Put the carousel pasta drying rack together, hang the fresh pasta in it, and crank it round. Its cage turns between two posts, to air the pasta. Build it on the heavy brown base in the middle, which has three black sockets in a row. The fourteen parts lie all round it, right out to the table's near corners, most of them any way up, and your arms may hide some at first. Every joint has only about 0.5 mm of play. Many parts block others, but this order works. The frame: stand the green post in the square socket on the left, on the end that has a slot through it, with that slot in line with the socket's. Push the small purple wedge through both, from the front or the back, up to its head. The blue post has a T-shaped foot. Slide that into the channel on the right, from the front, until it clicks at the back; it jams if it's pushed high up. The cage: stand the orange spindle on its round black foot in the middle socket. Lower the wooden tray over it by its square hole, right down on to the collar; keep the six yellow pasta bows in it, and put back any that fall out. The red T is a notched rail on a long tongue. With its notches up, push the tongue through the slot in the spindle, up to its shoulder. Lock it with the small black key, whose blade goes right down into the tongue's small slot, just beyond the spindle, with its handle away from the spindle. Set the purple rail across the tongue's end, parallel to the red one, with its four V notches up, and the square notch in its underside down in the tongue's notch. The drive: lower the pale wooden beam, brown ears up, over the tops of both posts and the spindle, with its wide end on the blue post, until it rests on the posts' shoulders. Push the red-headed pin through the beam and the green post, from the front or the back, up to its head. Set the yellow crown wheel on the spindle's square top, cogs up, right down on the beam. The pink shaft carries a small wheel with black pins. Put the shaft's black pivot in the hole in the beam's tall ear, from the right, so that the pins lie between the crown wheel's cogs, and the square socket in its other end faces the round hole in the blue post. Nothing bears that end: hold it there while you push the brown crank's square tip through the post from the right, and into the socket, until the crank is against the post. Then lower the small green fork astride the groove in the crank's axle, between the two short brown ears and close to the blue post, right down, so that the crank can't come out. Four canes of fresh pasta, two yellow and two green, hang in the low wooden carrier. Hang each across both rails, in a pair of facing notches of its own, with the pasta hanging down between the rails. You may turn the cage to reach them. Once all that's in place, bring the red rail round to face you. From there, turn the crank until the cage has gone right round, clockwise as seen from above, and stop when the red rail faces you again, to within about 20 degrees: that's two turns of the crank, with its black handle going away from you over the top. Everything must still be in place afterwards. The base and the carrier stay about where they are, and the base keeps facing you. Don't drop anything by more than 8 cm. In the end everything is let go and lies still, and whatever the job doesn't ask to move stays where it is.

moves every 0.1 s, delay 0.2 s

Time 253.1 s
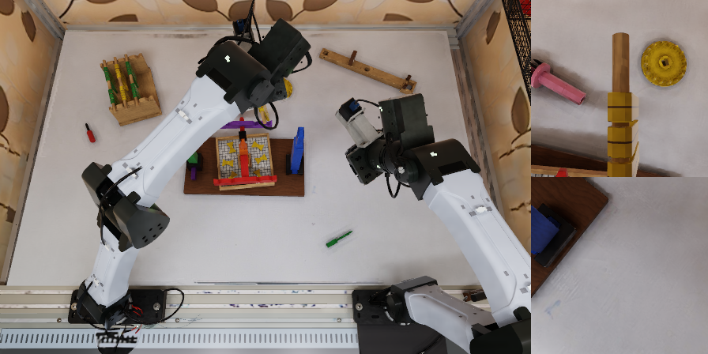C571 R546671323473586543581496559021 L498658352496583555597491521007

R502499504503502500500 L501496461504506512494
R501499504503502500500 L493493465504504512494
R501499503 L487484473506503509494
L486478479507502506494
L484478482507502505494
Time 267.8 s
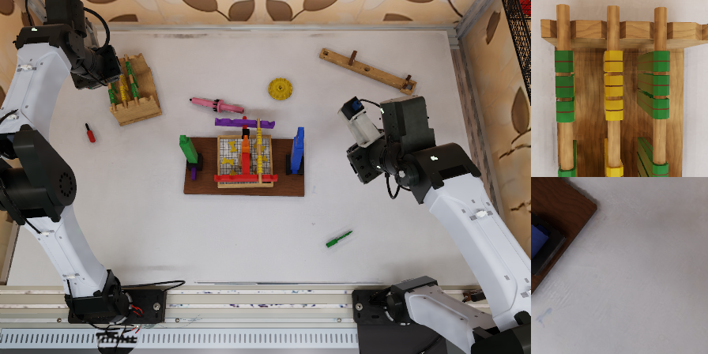C571 R547671324474585546582494557021 L412683378501593538595487529023

L501528506
L501527505
L501528503497500501500
L501529502496500501500
L501528501496500501500
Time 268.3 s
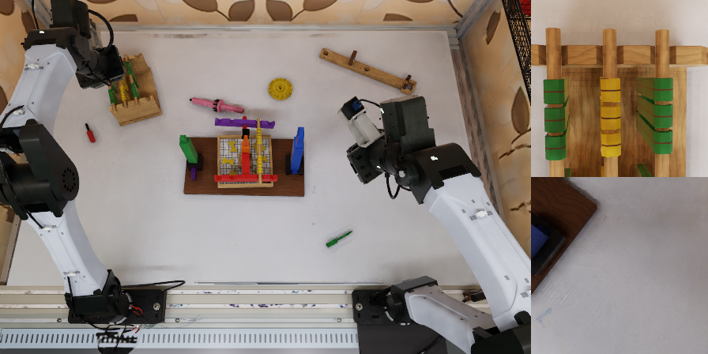C571 R547671324474585546582494557021 L412687381501592540595486529023

L501527501495500501500
L501527500495500501500
L501525499495500501500
L500521500496499501500
L500519499497499501500
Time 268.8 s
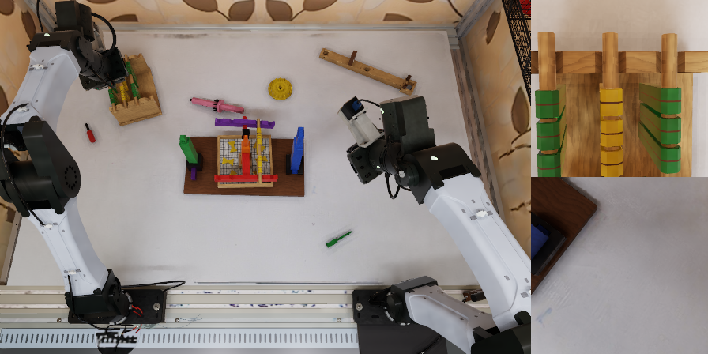C571 R547671324474585546582494557021 L412690382501592539595487529023

L500518499497499501500
L500519498496500501500
L500519497496500501500
L500517497496499500500
L500513497497499500500
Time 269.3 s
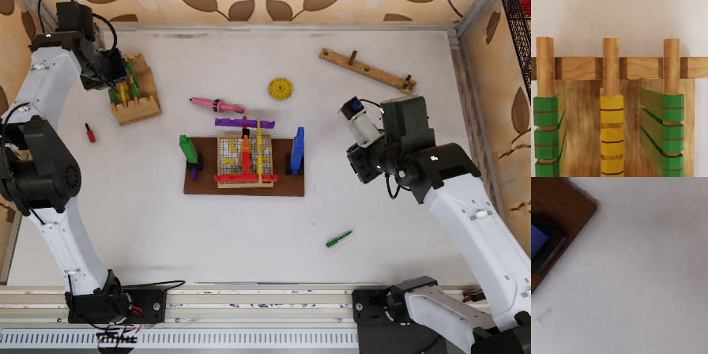C571 R547671324474585546582494557021 L412691383501592539595487529023

L501506499
hold
hold
hold
hold
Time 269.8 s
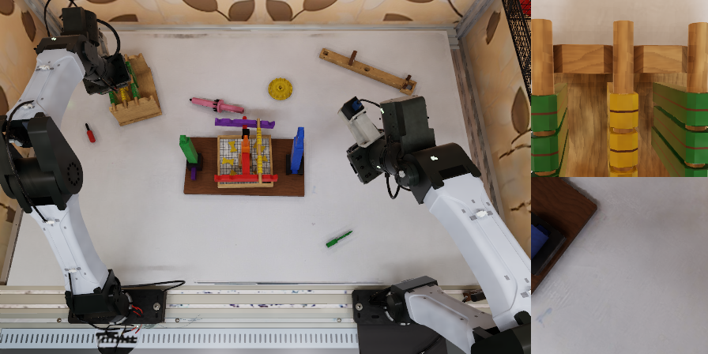C571 R547671324474585546582494557021 L411695382500593536595488530023

hold
L501499500500501500477
L501499500500501500477
L501499500500501500491
L500499500500500500492
L500499500500500500492
